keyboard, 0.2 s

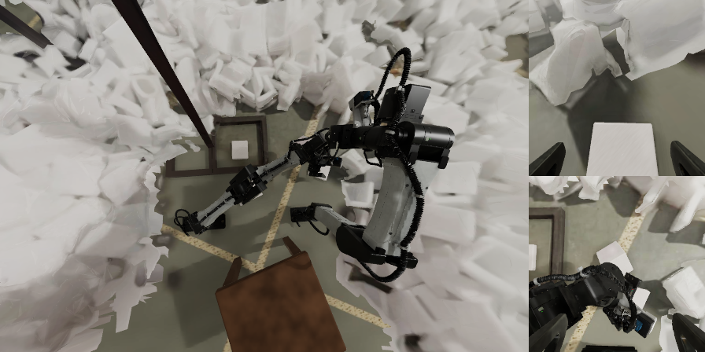R 275 452 221, -6 88 46, 100 2 8, 94. L 332 696 170, 79 56 -25, -33 5 -94, 94. Camera 772, 4 98 18, 100 -4 0

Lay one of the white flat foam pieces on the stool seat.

L> d4 f5
